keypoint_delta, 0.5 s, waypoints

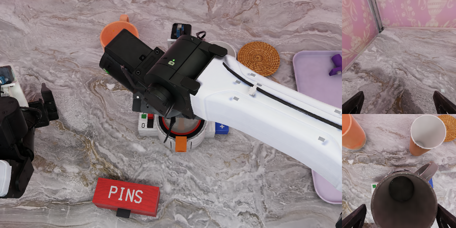R 0 552 311, 8 87 48, 99 -1 -14, 94. L -342 643 375, -28 35 89, 96 10 26, 94. Camera 723, -2 89 45, 100 2 0

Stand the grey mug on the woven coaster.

R503515509503501500502498499
